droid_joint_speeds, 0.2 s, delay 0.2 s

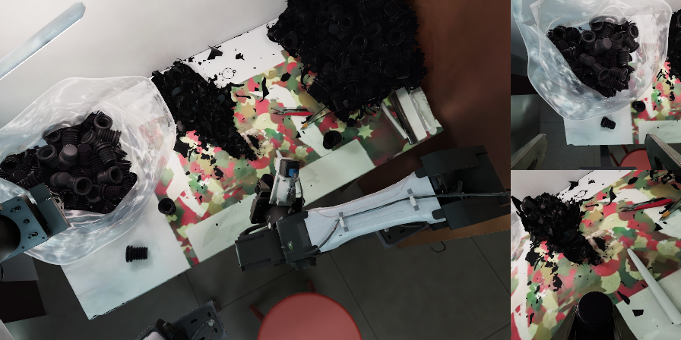R joints 78 107 67 -47 55 108, 205 -13 86, 81 -14 -57, -37 -87 -32, 29. L joints 13 77 99 -84 7 11, 273 356 305, 48 -1 -88, 0 -100 1, 92. Camera 51 91 798, 26 -13 -96, -45 -89 0

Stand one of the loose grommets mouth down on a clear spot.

[0.10, 0.22, -0.36, 1.27, 0.38, -1.07, 0.75, 0.00, 0.00, 0.00, 0.00, 0.00, 0.00, 0.00]
